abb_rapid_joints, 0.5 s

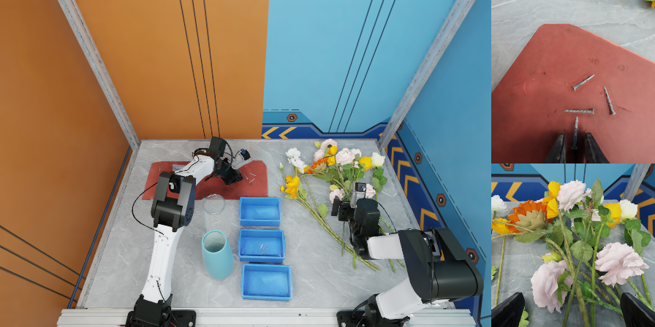R joints 3 90 20 45 11 2, 380 -314 84, 90 -14 -41, -13 -99 6, 94. L joints -15 141 110 -32 27 39, 531 90 18, 28 -54 -79, -87 -48 3, 19. Camera -121 55 900, 63 1 -77, 0 -100 -1
T_ROB_R: MoveAbsJ [3.1,90.5,20.4,45.0,11.0,1.9], vmax, fine, tool0;
T_ROB_R: g_MoveTo 94.0;
T_ROB_L: MoveAbsJ [-14.6,141.4,110.1,-31.9,27.3,39.5], vmax, fine, tool0;
T_ROB_L: g_MoveTo 19.4;

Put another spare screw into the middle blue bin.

T_ROB_L: MoveAbsJ [-14.6,142.7,110.2,-31.8,27.2,39.5], vmax, fine, tool0;
T_ROB_L: g_MoveTo 8.7;
